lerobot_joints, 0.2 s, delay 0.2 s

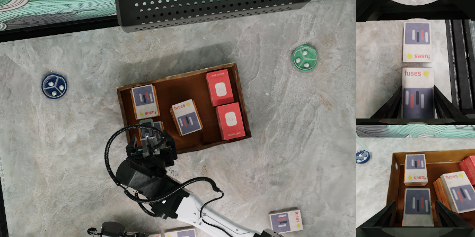R joints 54 137 118 -39 33 42, 418 108 91, 71 3 -70, 4 -100 -1, 77. L joints -21 61 20 -38 31 64, 117 164 19, -3 -54 -84, -100 -1 4, 57. Camera 406 35 1273, 4 -1 -100, -14 -99 0
{"right_j1.pos": 53.8, "right_j2.pos": 137.4, "right_j3.pos": 118.1, "right_j4.pos": -38.5, "right_j5.pos": 33.4, "right_j6.pos": 41.7, "right_grip.pos": 83, "left_j1.pos": -21.2, "left_j2.pos": 60.8, "left_j3.pos": 20.4, "left_j4.pos": -38.3, "left_j5.pos": 30.8, "left_j6.pos": 64.5, "left_grip.pos": 61}

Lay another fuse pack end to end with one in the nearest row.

{"right_j1.pos": 53.9, "right_j2.pos": 137.7, "right_j3.pos": 117.1, "right_j4.pos": -38.2, "right_j5.pos": 33.6, "right_j6.pos": 41.7, "right_grip.pos": 84, "left_j1.pos": -21.0, "left_j2.pos": 61.0, "left_j3.pos": 19.7, "left_j4.pos": -36.7, "left_j5.pos": 30.9, "left_j6.pos": 65.2, "left_grip.pos": 85}
